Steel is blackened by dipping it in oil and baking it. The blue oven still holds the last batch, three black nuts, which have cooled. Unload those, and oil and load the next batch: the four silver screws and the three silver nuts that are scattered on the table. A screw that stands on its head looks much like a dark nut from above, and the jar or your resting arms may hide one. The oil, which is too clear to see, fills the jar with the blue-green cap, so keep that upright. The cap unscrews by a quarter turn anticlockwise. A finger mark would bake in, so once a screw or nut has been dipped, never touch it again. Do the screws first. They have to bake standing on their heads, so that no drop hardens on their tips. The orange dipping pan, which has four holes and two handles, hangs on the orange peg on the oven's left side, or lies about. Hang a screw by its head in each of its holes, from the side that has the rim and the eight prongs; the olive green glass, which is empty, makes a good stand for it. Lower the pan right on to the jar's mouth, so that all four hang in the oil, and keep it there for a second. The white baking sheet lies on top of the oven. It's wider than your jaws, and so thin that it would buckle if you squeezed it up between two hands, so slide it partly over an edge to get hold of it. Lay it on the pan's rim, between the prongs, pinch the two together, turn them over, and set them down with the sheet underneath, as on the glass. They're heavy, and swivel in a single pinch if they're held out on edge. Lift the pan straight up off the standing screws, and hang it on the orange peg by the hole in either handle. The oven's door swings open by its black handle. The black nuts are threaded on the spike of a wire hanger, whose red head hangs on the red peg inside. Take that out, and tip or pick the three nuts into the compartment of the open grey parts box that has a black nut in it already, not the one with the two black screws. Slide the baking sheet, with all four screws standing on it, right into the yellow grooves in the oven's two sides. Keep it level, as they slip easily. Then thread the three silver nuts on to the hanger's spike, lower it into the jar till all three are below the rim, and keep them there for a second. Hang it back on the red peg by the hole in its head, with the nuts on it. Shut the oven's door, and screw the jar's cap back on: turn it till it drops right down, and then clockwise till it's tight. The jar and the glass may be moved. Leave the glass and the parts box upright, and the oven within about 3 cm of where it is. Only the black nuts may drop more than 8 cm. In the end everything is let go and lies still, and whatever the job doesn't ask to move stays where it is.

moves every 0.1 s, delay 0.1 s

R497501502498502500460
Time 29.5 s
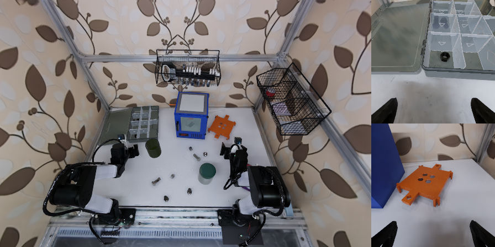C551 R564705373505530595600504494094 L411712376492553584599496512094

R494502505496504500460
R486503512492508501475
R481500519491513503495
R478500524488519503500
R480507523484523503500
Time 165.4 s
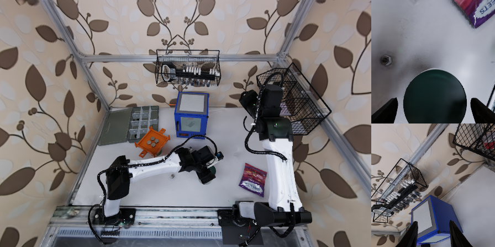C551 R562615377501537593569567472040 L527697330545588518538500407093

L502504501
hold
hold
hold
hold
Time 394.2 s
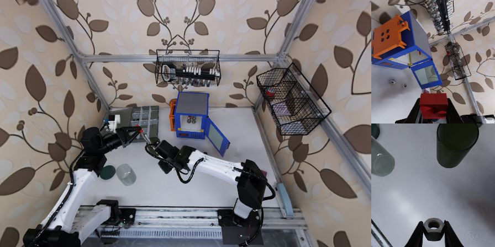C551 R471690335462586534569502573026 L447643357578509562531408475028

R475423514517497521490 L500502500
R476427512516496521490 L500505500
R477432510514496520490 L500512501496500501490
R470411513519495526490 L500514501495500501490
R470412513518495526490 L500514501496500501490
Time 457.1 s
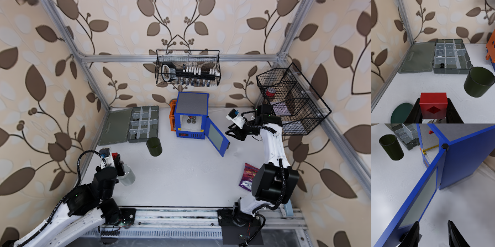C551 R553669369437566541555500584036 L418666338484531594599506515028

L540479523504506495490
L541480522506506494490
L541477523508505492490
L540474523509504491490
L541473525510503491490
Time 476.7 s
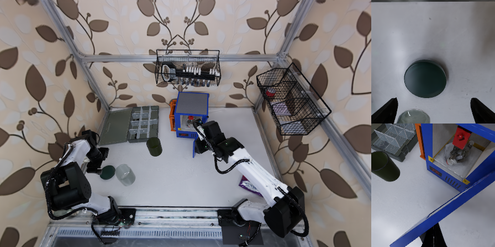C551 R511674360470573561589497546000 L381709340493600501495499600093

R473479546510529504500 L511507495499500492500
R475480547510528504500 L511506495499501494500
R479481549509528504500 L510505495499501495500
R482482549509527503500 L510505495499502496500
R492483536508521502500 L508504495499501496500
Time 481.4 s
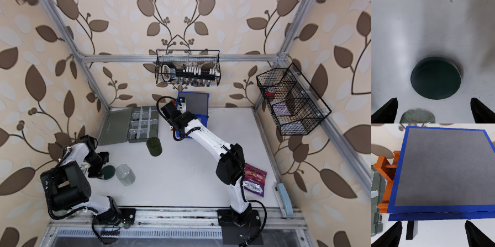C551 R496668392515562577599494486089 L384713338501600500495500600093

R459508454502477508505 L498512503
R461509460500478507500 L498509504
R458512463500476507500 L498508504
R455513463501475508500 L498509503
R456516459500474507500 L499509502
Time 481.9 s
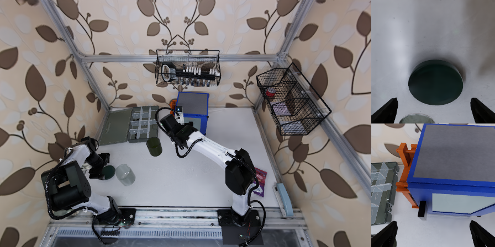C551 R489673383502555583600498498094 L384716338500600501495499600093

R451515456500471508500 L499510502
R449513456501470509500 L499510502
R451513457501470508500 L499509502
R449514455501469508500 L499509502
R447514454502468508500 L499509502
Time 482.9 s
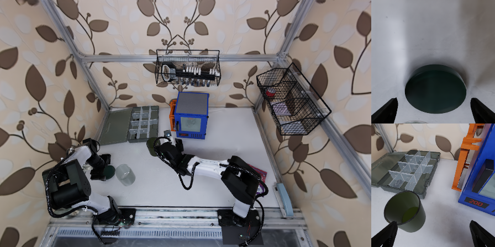C551 R470688365466541584593505536094 L384719338500600501495499600093

R446521449503467505500 L499509501
R448525450502467503500 L499509501
R449528447502467502500 L499509501
R450526446503466503500 L499509501
R451523446503467503500 L500508501
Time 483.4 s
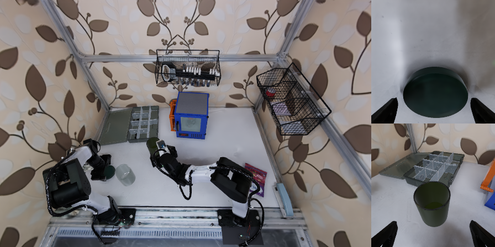C551 R459695356448532579584506554094 L384720338500600501495499600093

R451525444504466503500 L500508502
R451524443505465503500 L499507502
R454522443505466503500 L499507501
R454523440505465503500 L499507501
R455520440505465503500 L500506501
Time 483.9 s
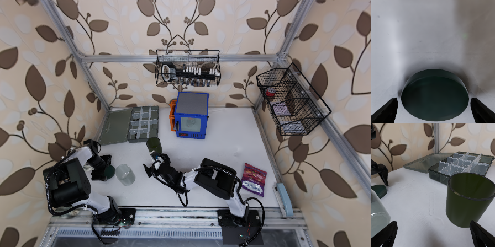C551 R447705346430523567570504572094 L384721338500600501495499600093

R457520440505466503500 L500505501
R464513447504470502500 L499505501
R465507450503472502500 L499504500
R466502453503473503500 L500503500
R466504453503474502500
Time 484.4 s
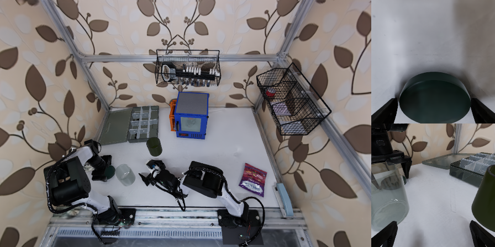C551 R441711339420518558559501581094 L384723338500600501495499600093

R470509453502474500500
R473510454502475499500
R475508456501476499500
R476508457501477499500
R476509456501477499500
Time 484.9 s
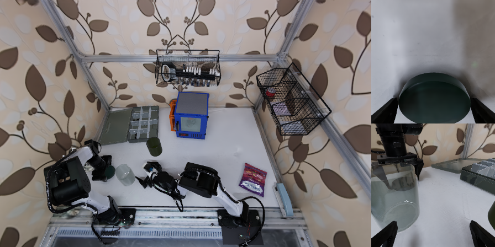C551 R436713335415513551552500585094 L384723338500600501495499600093

R476510456501478498500
R478509457501478498500
R480507459500479498500
R482506461500480498500
R483506462499481497500
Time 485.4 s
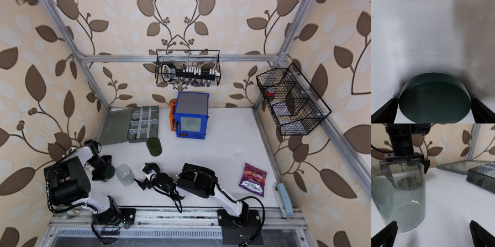C551 R434714333413511548548499588094 L384723338500600501495499600093

R484507463499481497500
R484507463499481497500
R485508466499483497500
R489508473499486496500
R493509481499489496500
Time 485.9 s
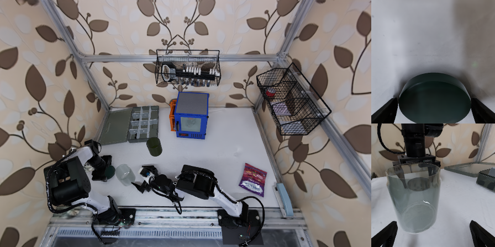C551 R431713328410511541541498591094 L384723338500600501495499600093

R496507488499492497500
R498503492499494499500
R499501495499496500500
R500500498
hold
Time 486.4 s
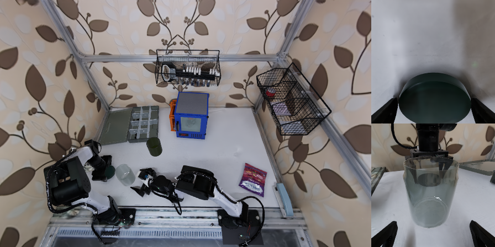C551 R430715324407514533533498594094 L384723338500600501495499600093

hold
R501500502
hold
L500500500499500500460
L500500500499500500460
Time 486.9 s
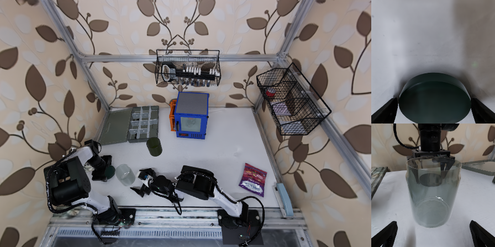C551 R430715323406514532532498595094 L384723338500600501495499600082

L499499500500500500460
L499499501500500501460
L499499501500500501460
hold
L498499501
L498499501
L499499501
L499499501
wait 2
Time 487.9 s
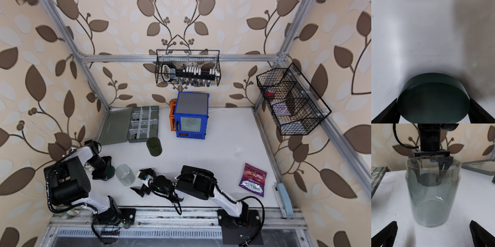C551 R430716323407514533533498594094 L384723338500600500495500600082

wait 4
L499495501
L499491501
L501478502
L503467502
L509452503
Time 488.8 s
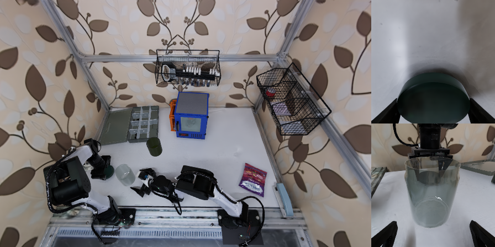C551 R430715324407514533533498594094 L383719339498600499495501600082

L515442502
L525435499500500497490
L531433495499500496490
L538437487497499495490
L542442480497498495490
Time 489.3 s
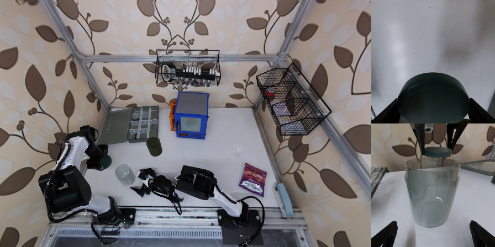C551 R430715324407514533533498594094 L388697343495600504497496600082

L546461473496497495490
L548477469496497495490
L540490471496496495490
L537504475497496496490
L537516477497495496490
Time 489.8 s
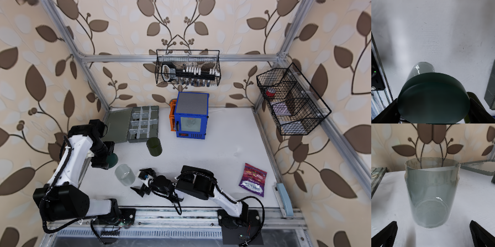C551 R430715324407514533533498594094 L404683337496600502499498600082

L536520480498496496490
L529521488500496497490
L521520495502495497490
L516518497502496497490
L511517499502496497490
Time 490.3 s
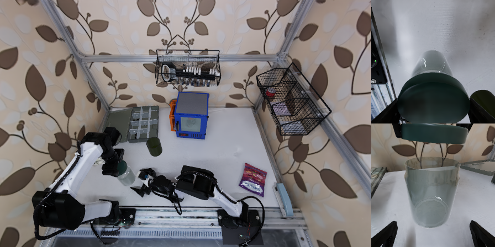C551 R430715324407514533533498594094 L414691331496600499498501600082

L507515500502497497490
L505513500502498497490
L505511499501499497490
L504510499501500497490
L504510498501500497490
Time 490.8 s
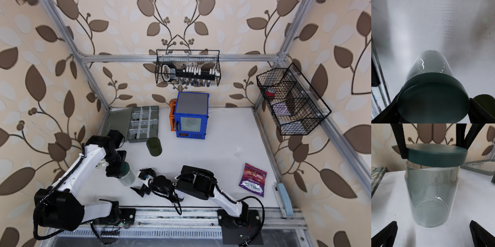C551 R430715324407514533533498594094 L415696332496600500495500600082

L504511497500500497490
L504514497
L503515497
L501514498
L503508499
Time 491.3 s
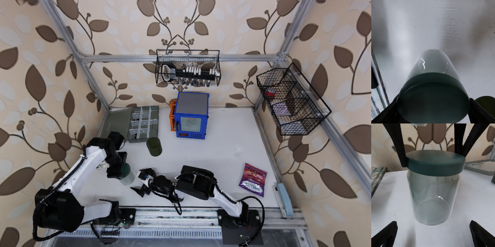C551 R430715324407514533533498594094 L415699331497600500495500600082

L503505499
L503504497
L503504497
L503504497
L503504497
L504502498
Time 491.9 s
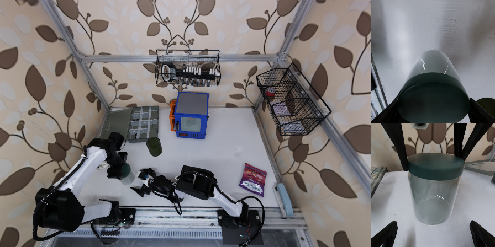C551 R430715324407514533533498594094 L415699331497600500495500600082

L504501498
L503501497
L502501497
L502501498
L502501499
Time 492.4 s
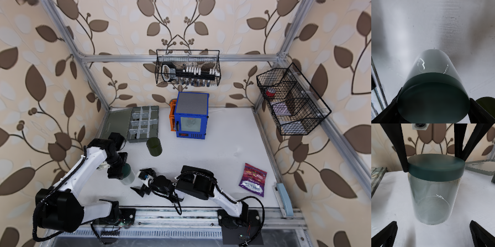C551 R430715324407514533533498594094 L415699331498600501495499600082

L501501499
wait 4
R496500501
R493500502
R483501506
R474499510
R470499511
R473502509
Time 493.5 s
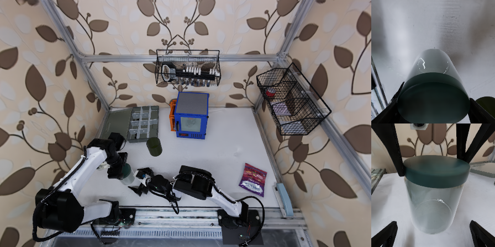C551 R424715326406512533533498594094 L416699331498600501495499600082

R480504506
R483506505499500497500
R485505505
R485502506
R488502504
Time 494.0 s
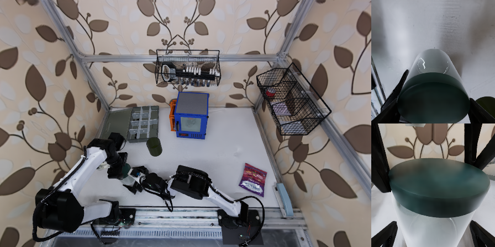C551 R418716327406512533533498594094 L416699331498600501495499600082

R489501504
R489501504
R488501504
R488500504
R490500503
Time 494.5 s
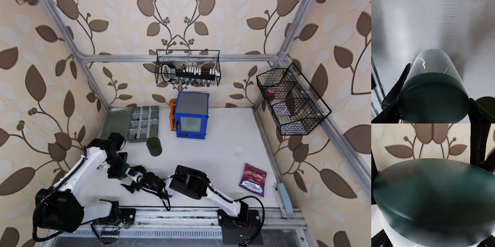C551 R415717329406513533533498594094 L416699331498600501495499600082

R493500503
R495500502
R496499502
R495499502
R496498501
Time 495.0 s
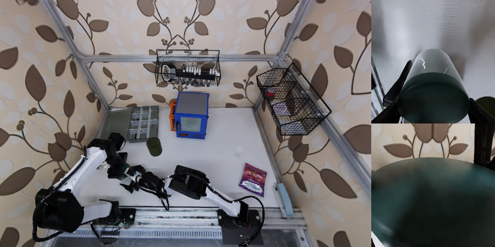C551 R414717329407514533533498594094 L416699331498600501495499600082

R498499500
hold
hold
hold
hold
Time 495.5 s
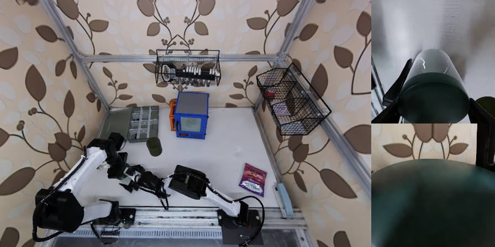C551 R413717329407514533533498594094 L416699331498600501495499600082

hold
R500499500500500500460
R500499500500500500460
R500499501500500500460
R500499500500500500460
R500499500500500500460
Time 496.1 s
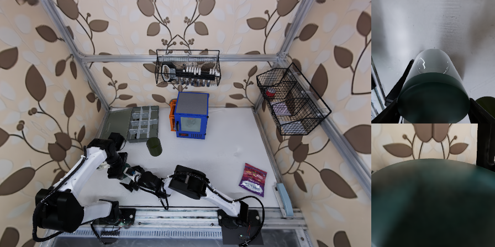C551 R413717329407514533533498594084 L416699331498600501495499600082

hold
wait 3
L500501501500500500509
L499502502
L499503502
L500505501
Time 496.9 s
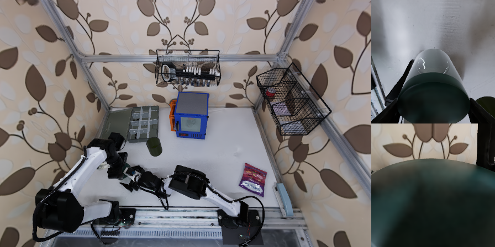C551 R413717329407514533533498594084 L416699331498600501495499600083

L500505500499507500500
L499504500499513500500
L499505500499519500500
L499505501499522500500
L499505500499523501500
L500504501499524501500
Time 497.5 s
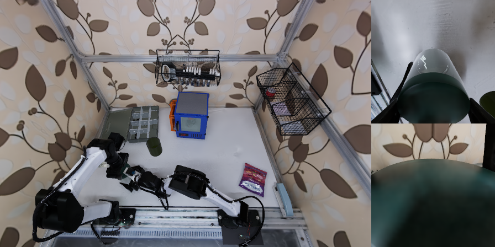C551 R413717329407514533533498594084 L416699331499600501513499599083

L500504501499524501500
L499504501499524501500
L499504501499524501500
L499504501499525501500
L499504501499525501500
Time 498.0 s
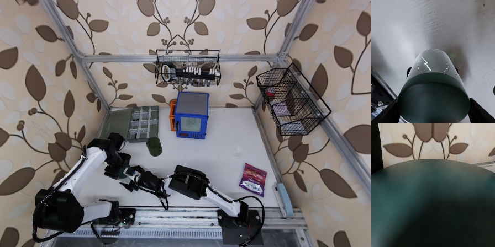C551 R413717329407514533533498594084 L416700331499600501536499593083

L499504501499525501500
L499504501499525501500
L499504501499525501500
L499504501499518501500
L499504501499512501500
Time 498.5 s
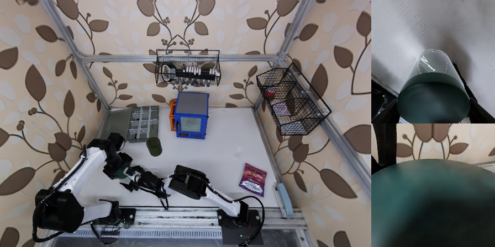C551 R413717329407514533533498594084 L416700331500600501562499578083

L499504501499507501500
L499504501499504500500
L499503501
L499504501
L500504501
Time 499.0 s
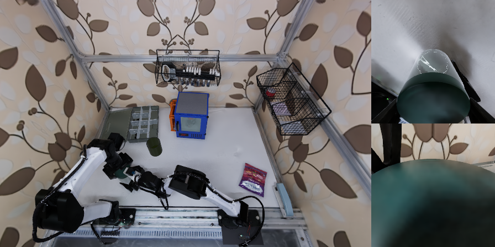C551 R413717329407514533533498594084 L416700331500600501566499575083

L500504501
L500504501
L500504501
L500504501
L500504501
L500504501
L500503501499501500514
L500504501499501500512
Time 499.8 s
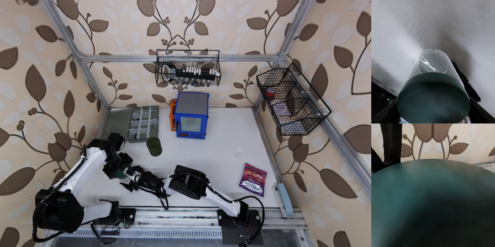C551 R413717329407514533533498594084 L416700331500600500566500575087

L499502502500501501507
L498495507504500502500
L497493507504500502500
L497493506504500502500
L497490505504500502500
